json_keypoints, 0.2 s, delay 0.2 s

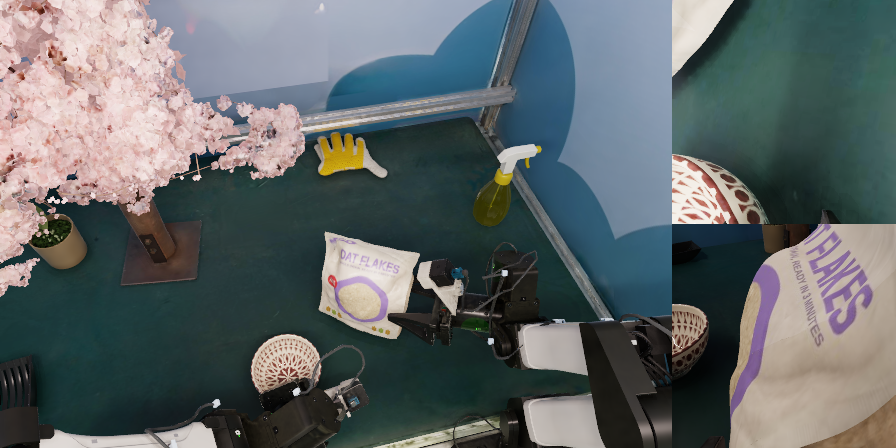R 246 -179 98, 47 85 -23, 87 -49 -1, 62. L 142 -10 44, 54 -43 -72, -84 -26 -48, 38. Camera -98 11 807, 59 -14 -80, -22 -98 1
{"right": {"points": [189.7, -280.9, 125.5, 210.2, -158.6, 99.0, 281.9, -198.4, 97.8]}, "left": {"points": [76.9, 41.1, 130.7, 117.4, -17.6, 30.0, 165.9, -2.9, 57.4]}}

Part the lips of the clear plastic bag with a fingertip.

{"right": {"points": [183.1, -279.8, 108.4, 214.6, -165.4, 81.4, 251.5, -183.4, 79.3]}, "left": {"points": [57.1, 53.8, 177.2, 102.4, -13.9, 84.4, 149.5, 10.3, 107.9]}}
